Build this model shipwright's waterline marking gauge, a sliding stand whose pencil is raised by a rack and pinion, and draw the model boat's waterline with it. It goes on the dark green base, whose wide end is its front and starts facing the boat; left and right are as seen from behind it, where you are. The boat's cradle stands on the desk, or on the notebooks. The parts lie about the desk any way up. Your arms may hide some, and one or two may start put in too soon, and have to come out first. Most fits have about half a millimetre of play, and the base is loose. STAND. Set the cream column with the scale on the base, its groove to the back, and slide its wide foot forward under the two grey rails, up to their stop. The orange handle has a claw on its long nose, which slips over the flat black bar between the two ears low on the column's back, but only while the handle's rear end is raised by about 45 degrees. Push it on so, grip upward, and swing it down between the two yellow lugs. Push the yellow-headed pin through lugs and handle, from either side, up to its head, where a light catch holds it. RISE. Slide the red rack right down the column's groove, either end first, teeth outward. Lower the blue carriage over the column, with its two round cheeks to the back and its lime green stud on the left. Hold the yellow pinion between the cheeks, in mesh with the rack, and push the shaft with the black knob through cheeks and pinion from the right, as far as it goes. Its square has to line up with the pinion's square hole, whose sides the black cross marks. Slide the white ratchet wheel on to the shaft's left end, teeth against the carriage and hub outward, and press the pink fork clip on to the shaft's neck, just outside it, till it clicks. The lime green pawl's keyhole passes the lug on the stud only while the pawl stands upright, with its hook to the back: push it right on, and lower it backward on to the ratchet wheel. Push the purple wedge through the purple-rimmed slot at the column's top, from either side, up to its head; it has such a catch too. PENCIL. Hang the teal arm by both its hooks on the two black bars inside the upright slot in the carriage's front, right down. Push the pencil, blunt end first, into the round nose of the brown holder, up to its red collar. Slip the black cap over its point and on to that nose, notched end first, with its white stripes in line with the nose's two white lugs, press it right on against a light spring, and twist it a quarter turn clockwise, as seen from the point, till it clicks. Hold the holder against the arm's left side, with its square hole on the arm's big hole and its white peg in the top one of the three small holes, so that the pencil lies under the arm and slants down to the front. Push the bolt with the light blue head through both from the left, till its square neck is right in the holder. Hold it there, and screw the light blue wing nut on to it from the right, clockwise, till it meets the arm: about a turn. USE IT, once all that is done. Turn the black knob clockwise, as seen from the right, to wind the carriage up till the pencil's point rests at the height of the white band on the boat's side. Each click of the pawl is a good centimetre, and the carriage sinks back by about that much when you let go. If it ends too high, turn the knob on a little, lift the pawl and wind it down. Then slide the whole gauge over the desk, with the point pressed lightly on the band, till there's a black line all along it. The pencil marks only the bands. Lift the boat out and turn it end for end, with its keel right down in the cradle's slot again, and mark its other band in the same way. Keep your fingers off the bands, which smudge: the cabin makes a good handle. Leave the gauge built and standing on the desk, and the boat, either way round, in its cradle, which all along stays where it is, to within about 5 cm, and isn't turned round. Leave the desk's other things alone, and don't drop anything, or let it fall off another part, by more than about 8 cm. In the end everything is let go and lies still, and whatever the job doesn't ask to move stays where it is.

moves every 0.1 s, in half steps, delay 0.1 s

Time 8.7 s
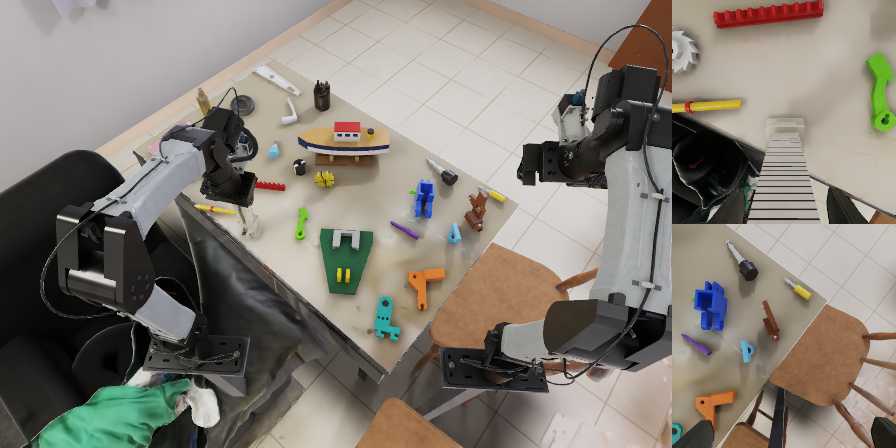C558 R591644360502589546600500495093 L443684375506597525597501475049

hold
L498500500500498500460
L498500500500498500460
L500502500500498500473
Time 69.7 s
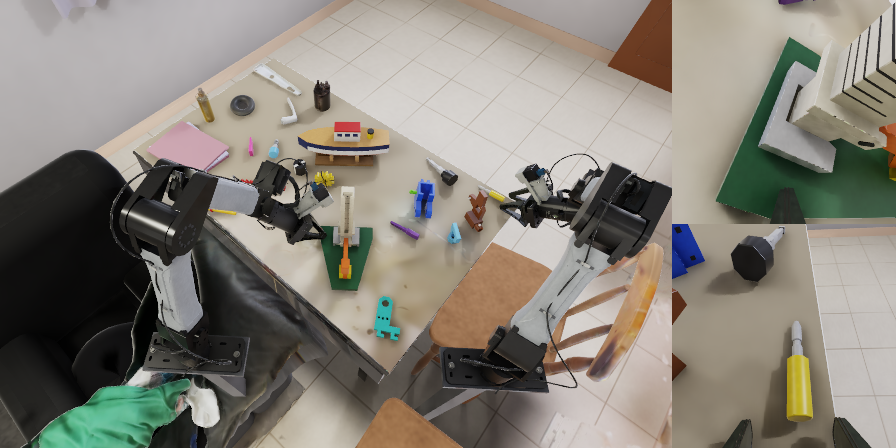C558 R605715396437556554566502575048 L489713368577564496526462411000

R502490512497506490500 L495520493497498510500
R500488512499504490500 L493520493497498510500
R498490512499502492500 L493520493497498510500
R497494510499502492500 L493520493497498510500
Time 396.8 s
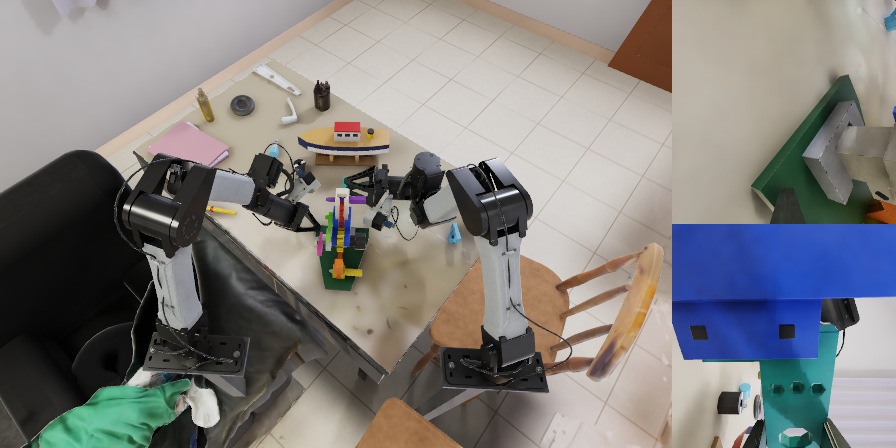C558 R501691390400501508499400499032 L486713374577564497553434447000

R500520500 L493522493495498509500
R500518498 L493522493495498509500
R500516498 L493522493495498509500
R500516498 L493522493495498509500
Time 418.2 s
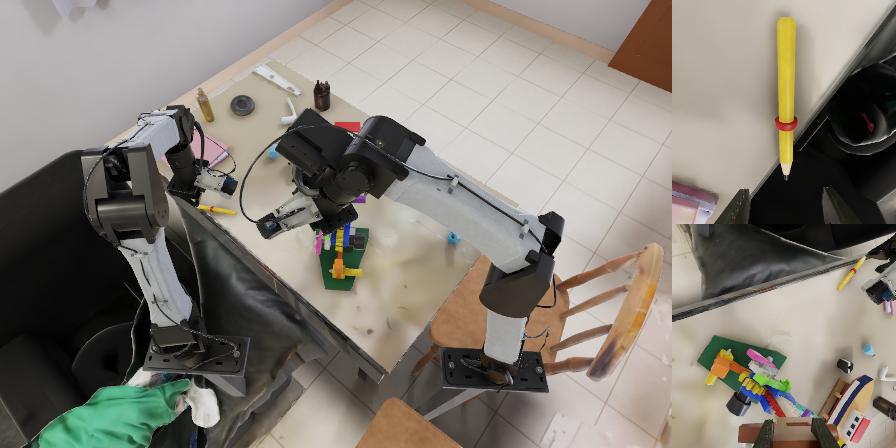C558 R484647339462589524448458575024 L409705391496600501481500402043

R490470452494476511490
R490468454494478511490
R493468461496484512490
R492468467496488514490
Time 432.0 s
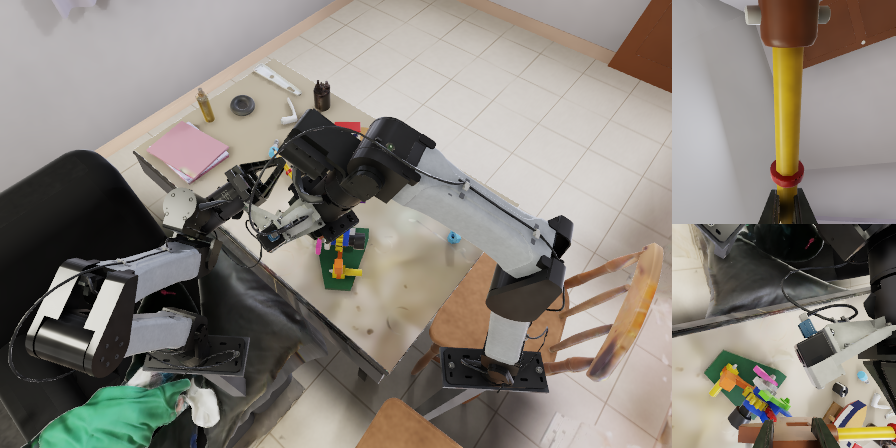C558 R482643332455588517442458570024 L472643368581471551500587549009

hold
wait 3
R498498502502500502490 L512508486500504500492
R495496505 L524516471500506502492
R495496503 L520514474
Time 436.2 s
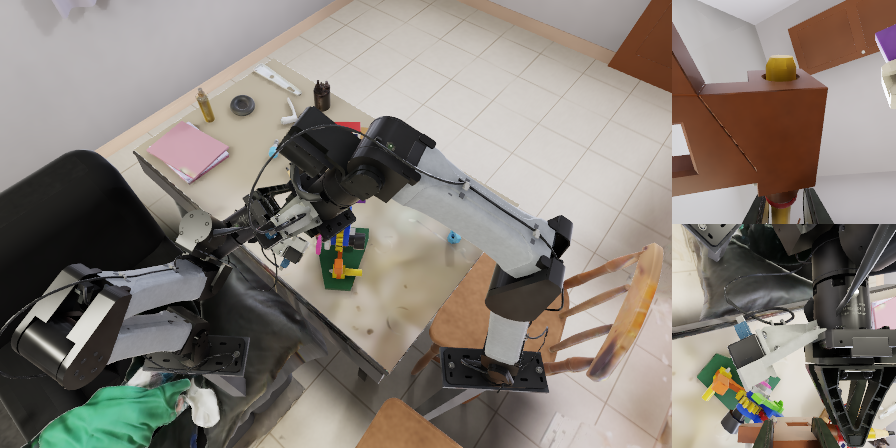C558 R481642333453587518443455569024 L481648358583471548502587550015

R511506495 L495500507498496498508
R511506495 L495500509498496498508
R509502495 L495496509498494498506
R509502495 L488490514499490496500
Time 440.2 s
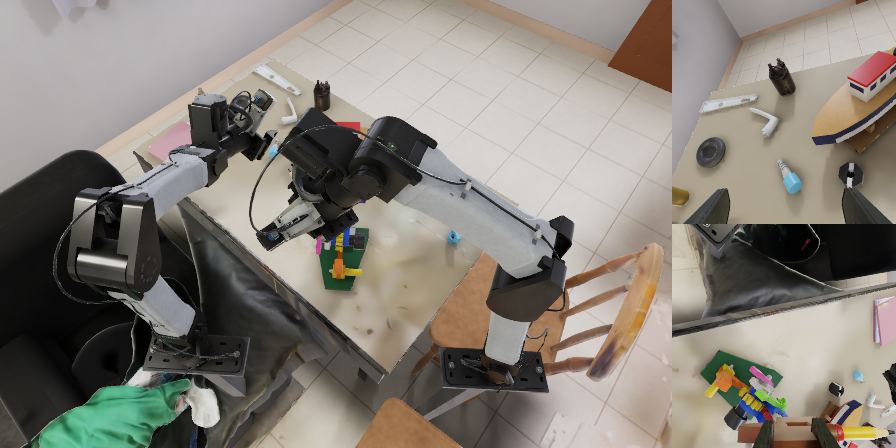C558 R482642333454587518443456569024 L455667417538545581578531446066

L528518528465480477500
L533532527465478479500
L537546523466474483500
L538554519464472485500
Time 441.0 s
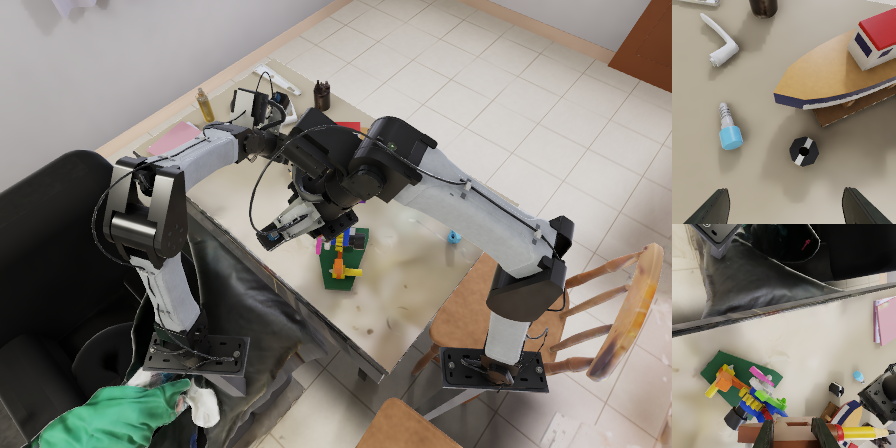C558 R482642333454587518443456569024 L464687417525576560592501461066

L525534511482472498500
L520528513488476498500
L516524514490478501500
L519528511488480500500
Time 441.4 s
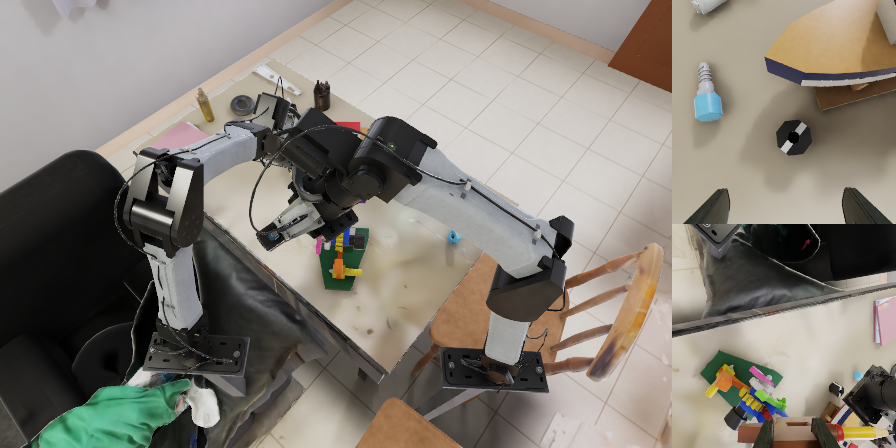C558 R482642333454587518443456569024 L467695416515583553596499473066

L519522511492486501500
L516518518498490500500
L515512524500492498500
L515512524
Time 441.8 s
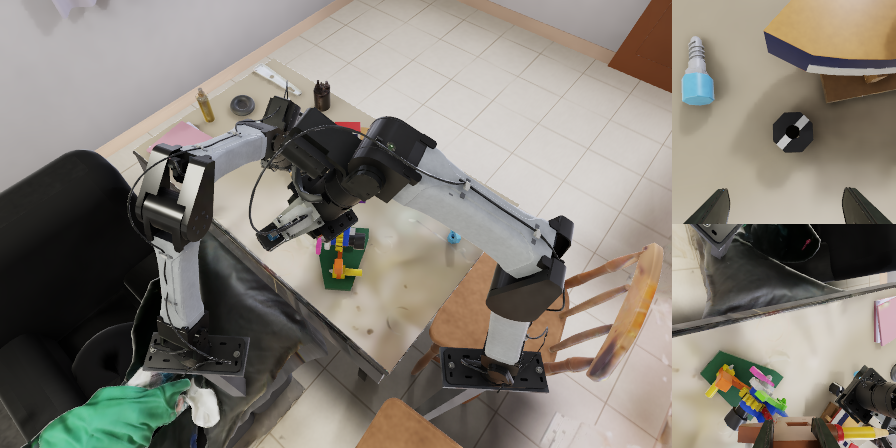C558 R482642333454587518443456569024 L467700415510586550598500479066

L515512522
L515512520
L517510523502498498500
L517512521
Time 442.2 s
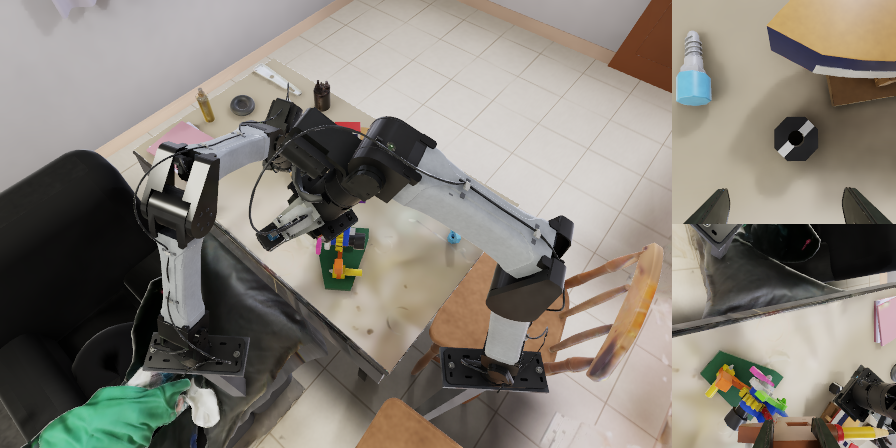C558 R482642333454587518443456569024 L468702416509587549598500481066

L517508521
L516502518
L516496518
L516492518
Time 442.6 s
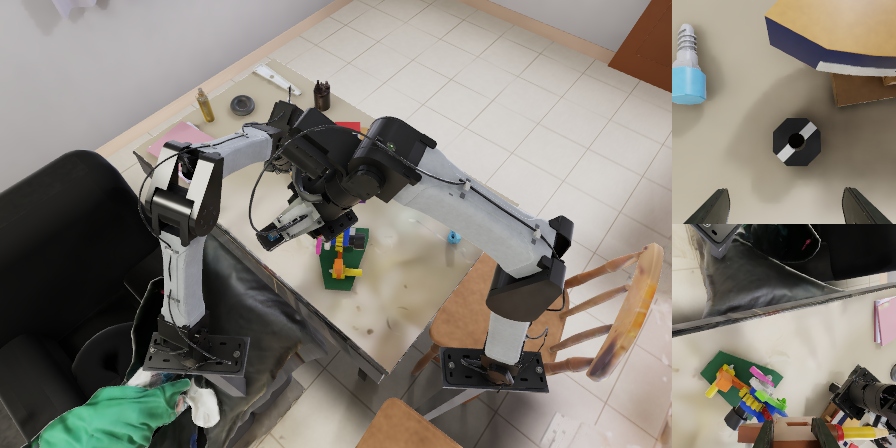C558 R482642333454587518443456569024 L468704417508587548598501482066

L516494518
L512496512
L507500507
L504500503
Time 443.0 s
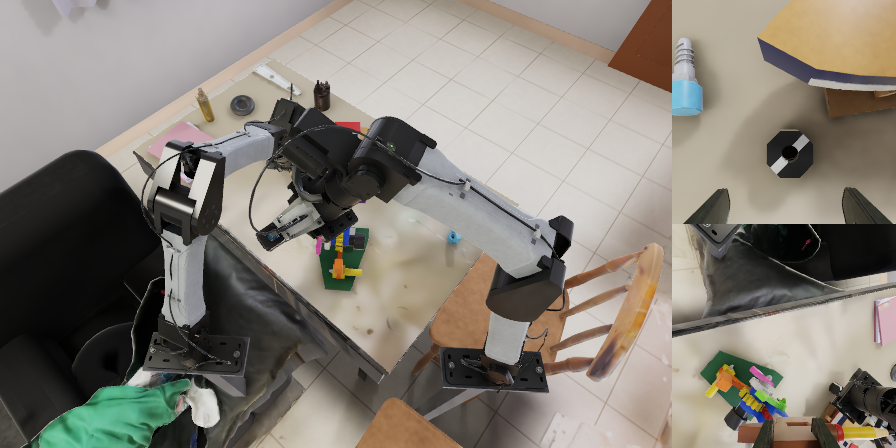C558 R482642333454587518443456569024 L469704419509586550598500481066

hold
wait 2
L503514510
L503526519
L500528514
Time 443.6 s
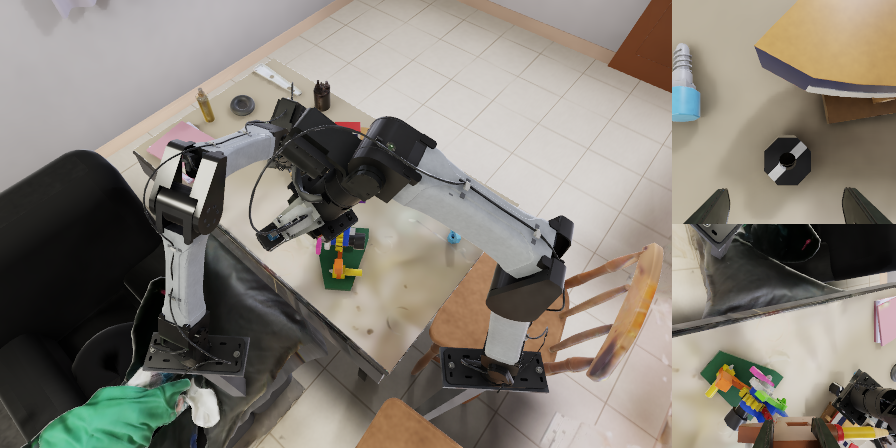C558 R482642333454587518443456569024 L470705421510585551598499482066

L497530510
L496522512
L496518514
L495516509
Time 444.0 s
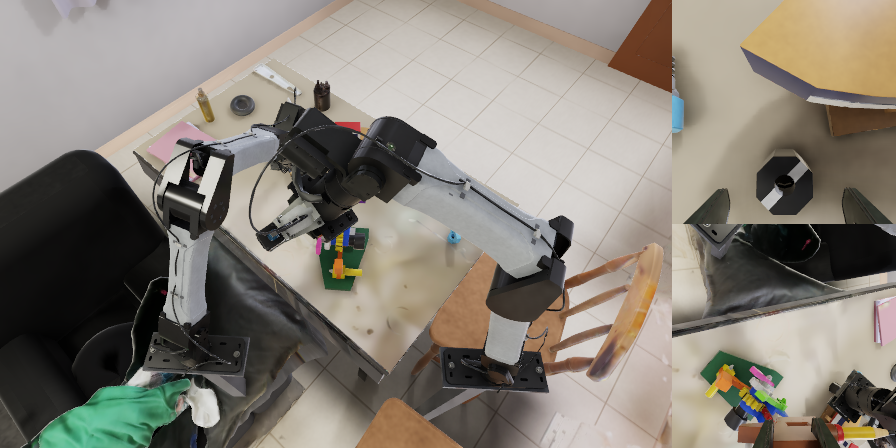C558 R482642333454587518443456569024 L471709422510586550598500482066

L495514507
L497514510
L497514510
L495516509
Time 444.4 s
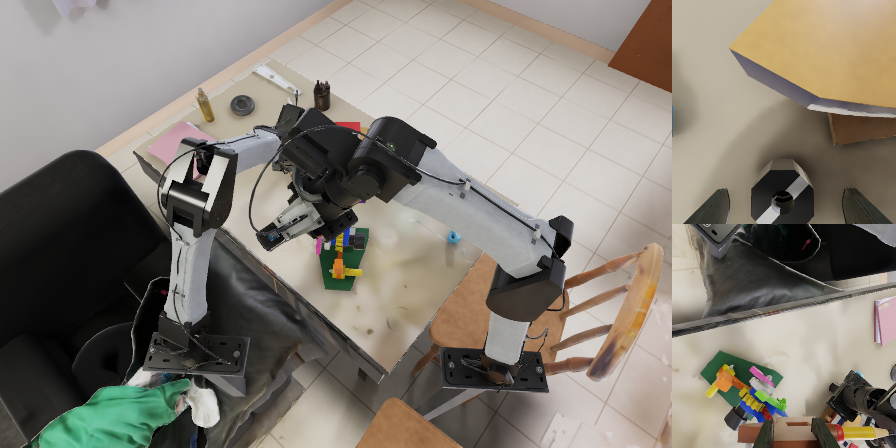C558 R482642333454587518443456569024 L472711424510586550598500482066

L495514507
L493510505
L494504503
L492502503
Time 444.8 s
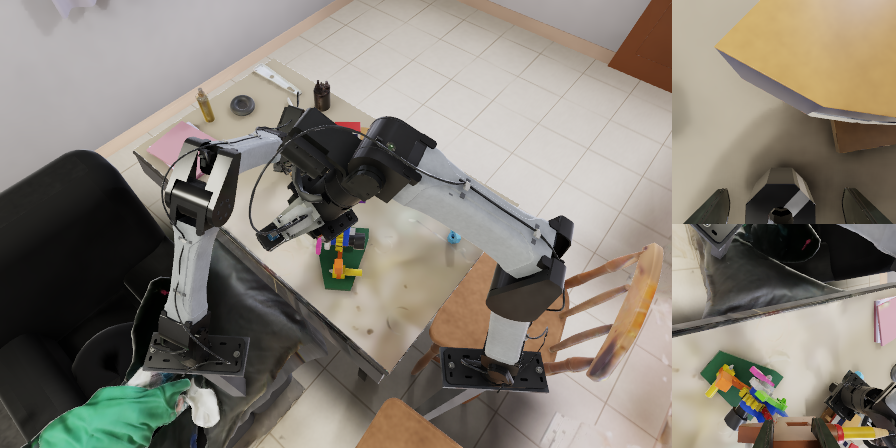C558 R482642333454587518443456569024 L472713424510586550598500482066

L492502503
L492502503
L492502503
L494502501
hold
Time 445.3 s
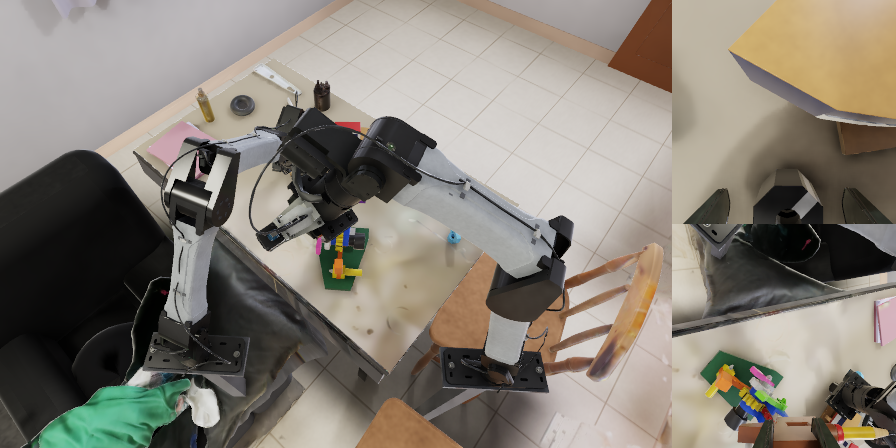C558 R482642333454587518443456569024 L471713425509586550598500482066

hold
L502502498500500500460
L502502498500500500460
L500502498500498500460
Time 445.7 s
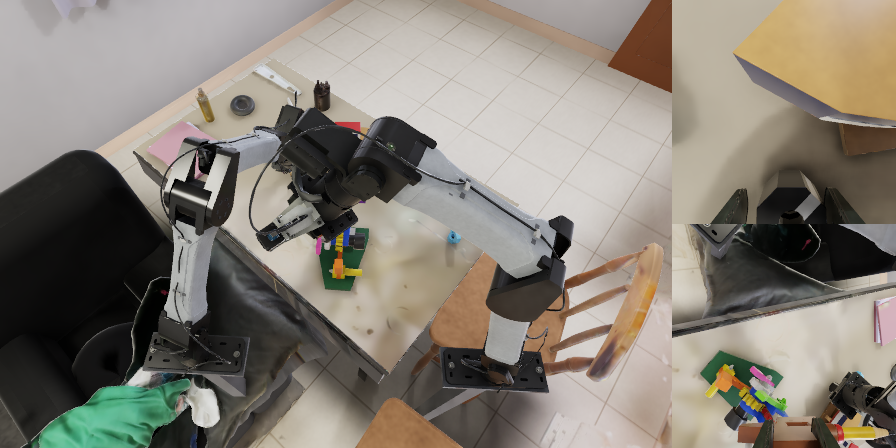C558 R482642333454587518443456569024 L471713425510586550598500482033

L500502498500498500468
L500502498500498500468
L500502498498500500468
L501502496
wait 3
R496518501513498494490 L499472496
R492534503526496485490 L497442495498498498490
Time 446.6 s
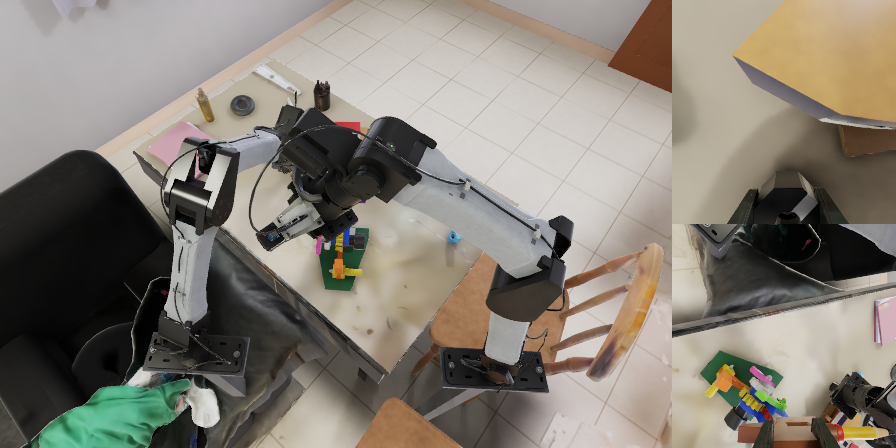C558 R481642333454587518443455569024 L470713424509586549598500482033

R497536504525498483490 L500438500
R505534505529498482490 L500412498504494486490
R506532513535500483490 L497388494505490480490
R511530512535500483490 L497378495507488479490
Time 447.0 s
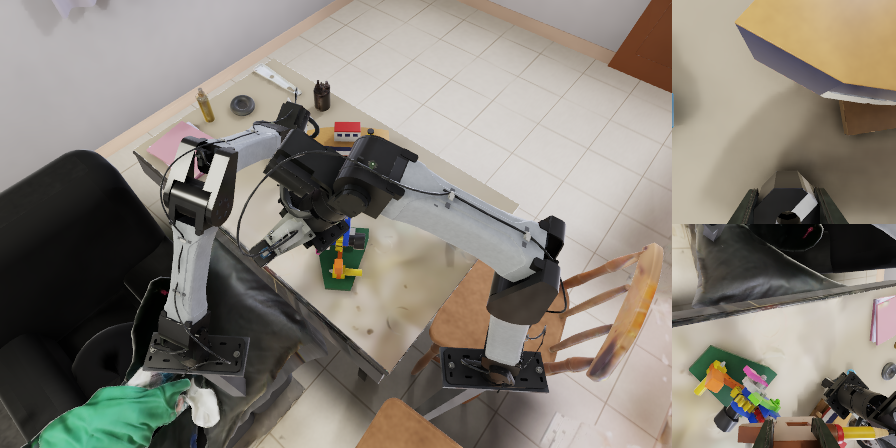C558 R478650333460588527437453562024 L469711420508591542598499483033

R515520510536500485490 L497364495510484473490
R517510510538500487490 L494366483506482469490
R521506509538500487490 L492374473500480468490
R521500507540500487490 L491376466499480465490
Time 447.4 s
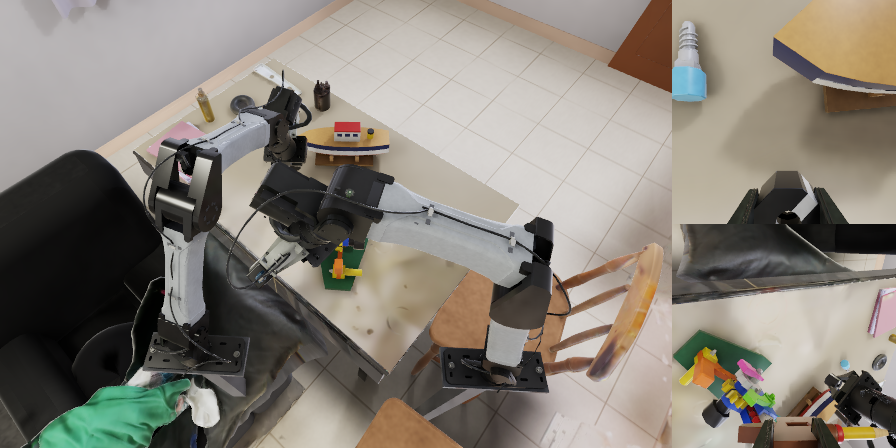C558 R478657333467586539431450553024 L468697416514590540599488491033

R523498509540500487490 L493378463499480465490
R523498509540500487490 L494378459499480465490
R525496510540502487490 L494378455499480465490
R525492508542502490490 L492380453499480465490
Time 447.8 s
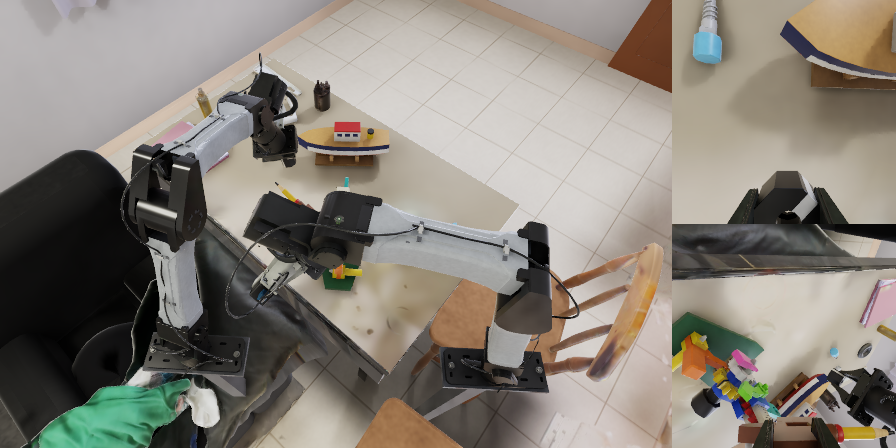C558 R478661333473581551426448543024 L466684409522591535597475502033

R525490506542500490490 L493384451497480465490
R525482508533502494490 L496406467502484474490
R527480508533502492490 L497410463500484474490
R527482506535502493490 L495412451498484473490
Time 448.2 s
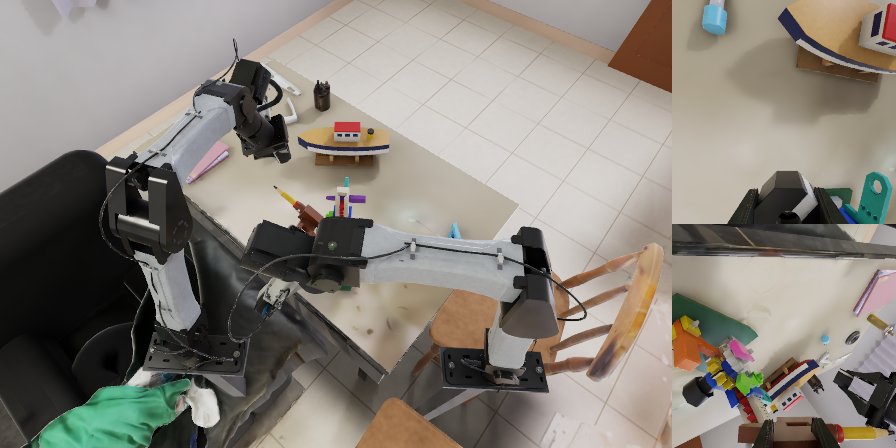C558 R479663333476575562423447535024 L464674402530590533593465512033

R526484500540500491490 L490402440494482471490
R524482503533500494490 L494412459501486476490
R528480504533502494490 L496416457501486476490
R530476504537502495490 L496420445495484475490
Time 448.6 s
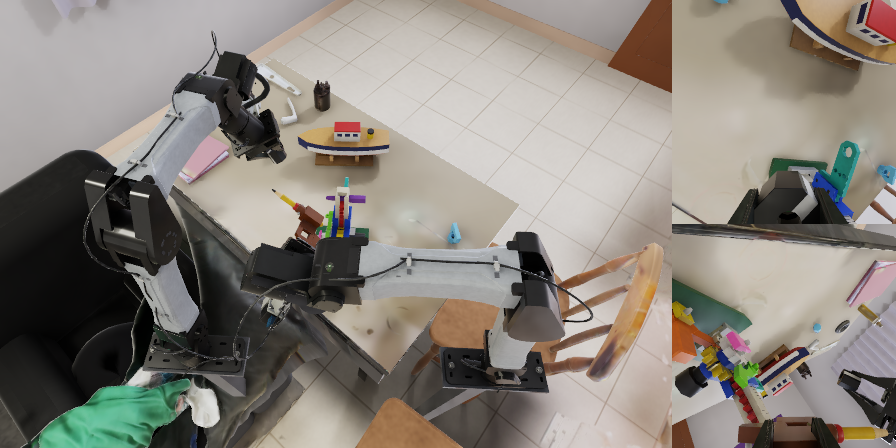C558 R480665332478568570420446527024 L463665394536588530588457521033

R531478498541500494490 L491414432492482473490
R528476500533502494490 L495422451499486476490
R527474506525504497490 L497420451499486476490
R523470509518504500490 L496424439495486475490
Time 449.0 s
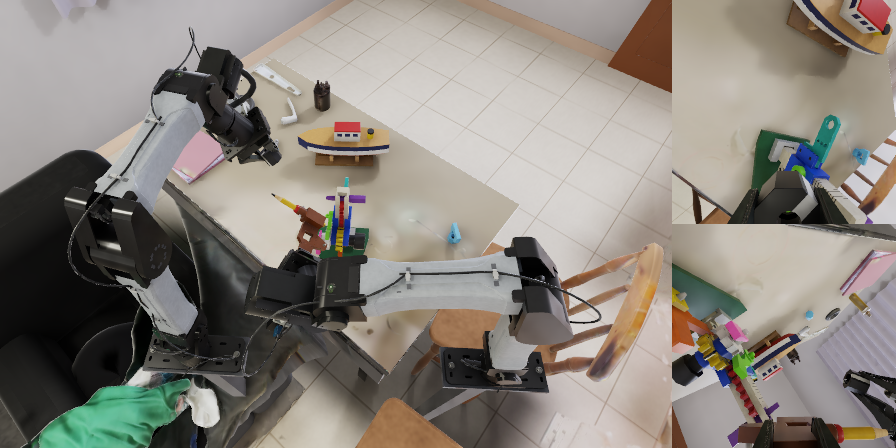C558 R481665330479559578418447519024 L462657385542587527582451531033

R521474507514504502490 L494420428492484473490
R519474507512502504490 L495428447499486478490
R518476504510502503490 L497430445499486478490
R514478504508502503490 L497434435493486477490
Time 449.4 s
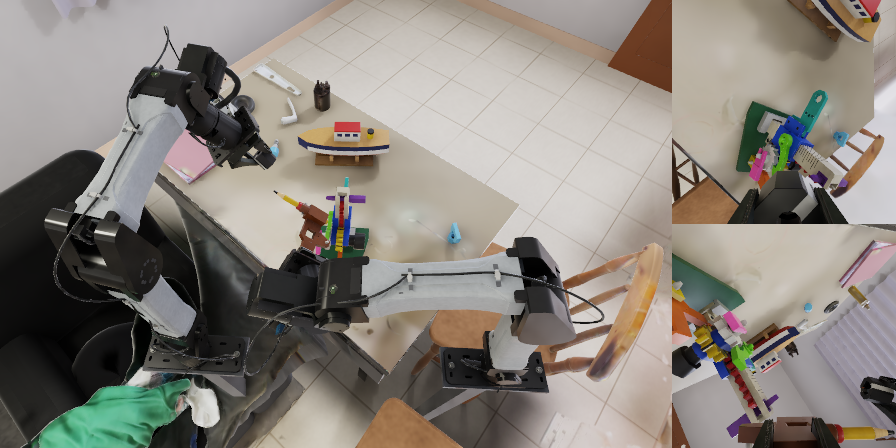C558 R482664331480557580418446518024 L461650377548584525574446539033

R508488501 L496432425491484475490
R504498501 L500438443497488477490
L505444446499490480490
L507456448497490481490
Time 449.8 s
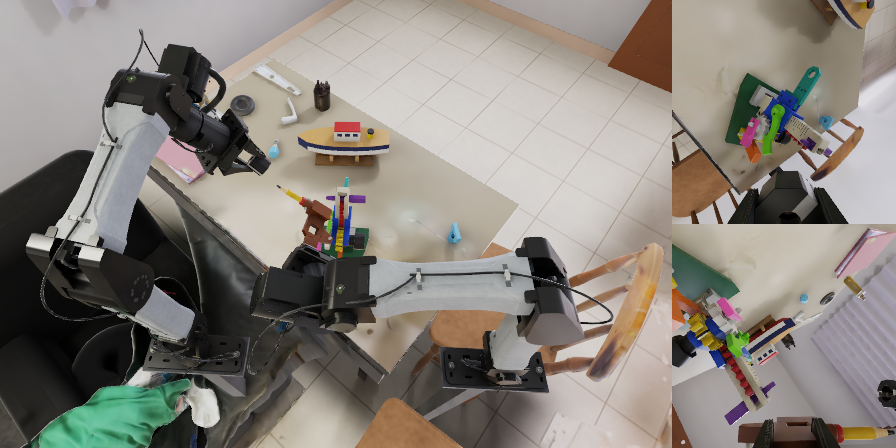C558 R483662331480554582419444517024 L460643367554581523567443547033

L507462448494490483490
L507466448494492485490
L506474456496494487490
L511484467497496490490
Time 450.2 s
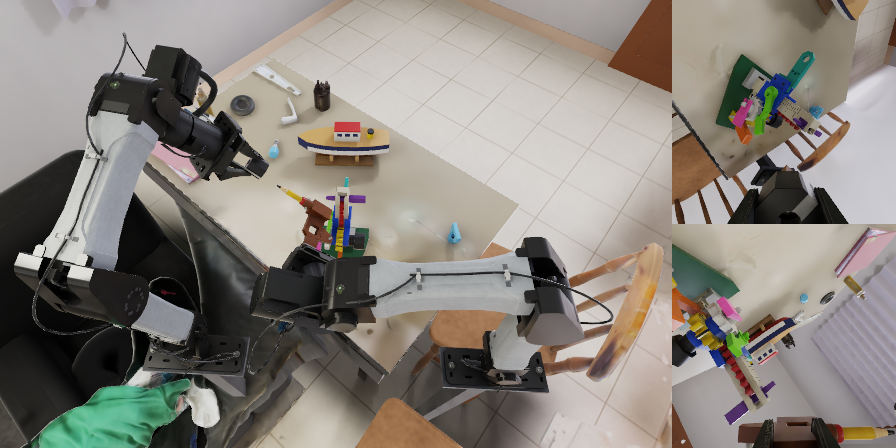C558 R483662331480554582419444517024 L460639362557579523561441552033

L514492470497498492490
L518500472497498494490
L518504474499498494490
L516504474499498494490
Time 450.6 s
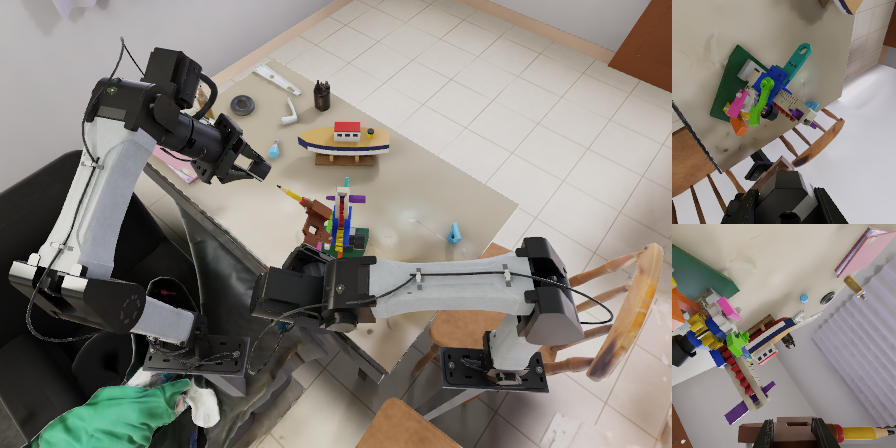C558 R483662331480554582419444517024 L463639360559578523559439553033

L514504474
L509502479
L504502482
L500502486
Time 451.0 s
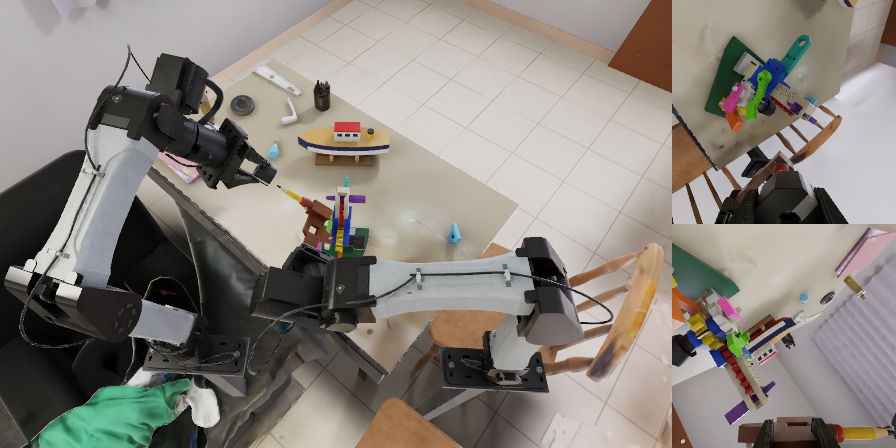C558 R483662331480554582419444517024 L464639358560577523558439554033

L500502486
L500500486
L500500488
L499498490
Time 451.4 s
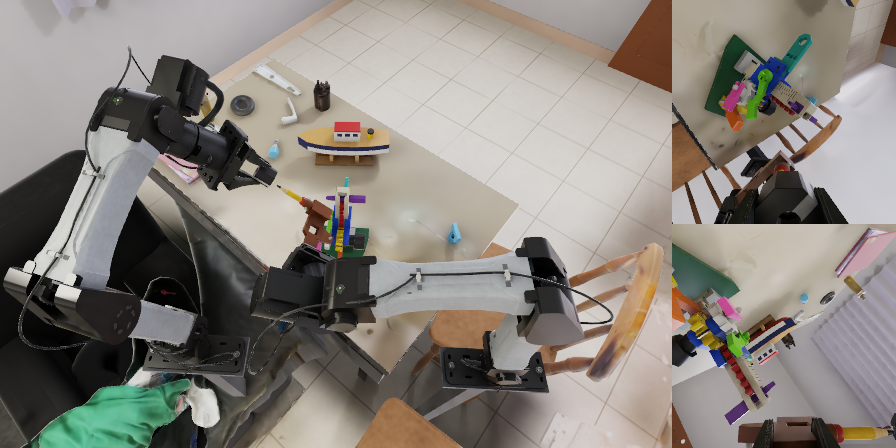C558 R483662331480554581419444517024 L464639357560576523557439554033

L499500494
hold
hold
hold
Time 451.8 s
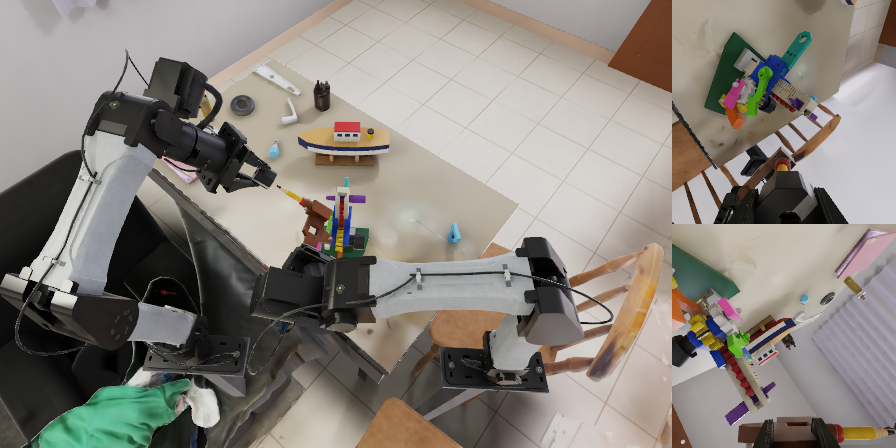C558 R483662331480555581418445517024 L464639356560576523557438554033

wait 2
L510508497
L519514495
L519518491496500499490
L509512493
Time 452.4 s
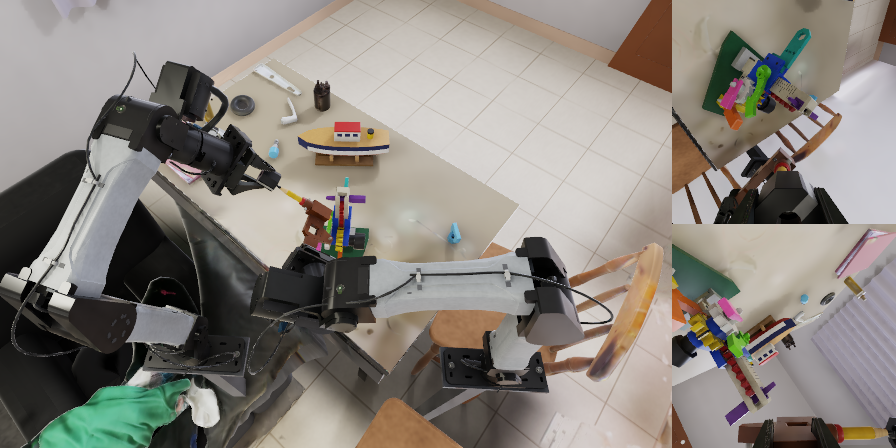C558 R483662331480555581418445517024 L467641356561576523558438553033

L506510497
L510508497
L513510496
L511510495
